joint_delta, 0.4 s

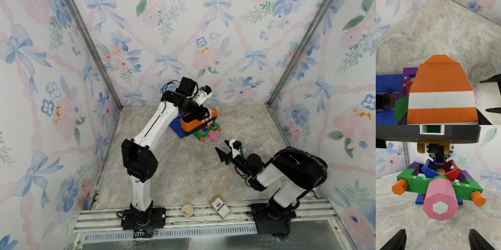R joints 35 97 9 87 -1 -1, 296 -93 142, 81 59 -2, 59 -81 0, 66. L joints -29 110 117 -56 23 15, 403 7 293, 33 -63 -70, -82 -56 11, 58. Camera -123 113 859, 62 -3 -78, -5 -100 1

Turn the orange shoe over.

R496506505519496507499 L496505507529450509459
